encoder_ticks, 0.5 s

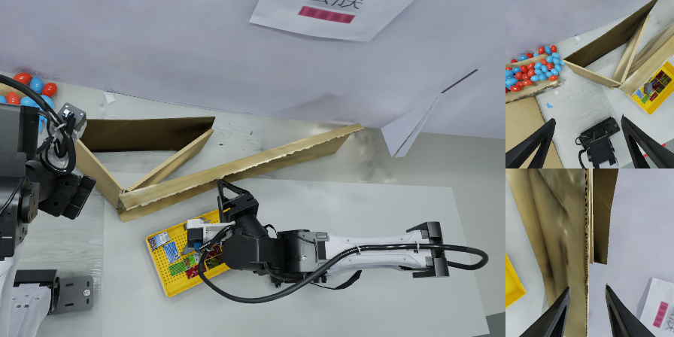R joints 84 71 47 -29 55 -47, 168 -41 199, 84 26 -47, 42 20 88, 46. L joints -5 60 82 -88 11 22, 185 264 287, 38 -22 -90, -49 -87 0, 88. Camera -2 204 917, 27 -39 -88, -12 -92 38
3001,2857,2584,1715,2670,1516,46,1992,2726,2976,1045,2172,2298,88

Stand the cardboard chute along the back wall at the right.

2958,2995,2640,1742,2714,1545,46,1992,2726,2976,1045,2172,2298,89
